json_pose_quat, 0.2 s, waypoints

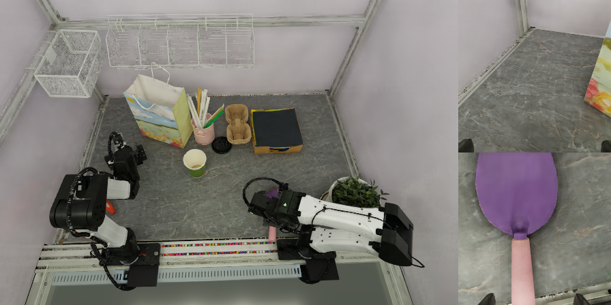R 92 -210 72, 23 -10 -97, -21 -98 5, 57. L 380 367 106, 86 39 -32, 39 -92 -5, 92. Camera -174 -30 955, 53 -2 -85, -3 -100 0
{"right": {"position": [0.092, -0.210, 0.072], "rotation": [0.040, 0.986, -0.102, 0.122], "gripper": 0.057}, "left": {"position": [0.380, 0.367, 0.106], "rotation": [0.139, -0.799, -0.148, -0.566], "gripper": 0.092}}

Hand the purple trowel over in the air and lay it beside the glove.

{"right": {"position": [0.099, -0.202, 0.024], "rotation": [0.016, 0.989, -0.083, 0.125], "gripper": 0.056}, "left": {"position": [0.380, 0.367, 0.107]}}
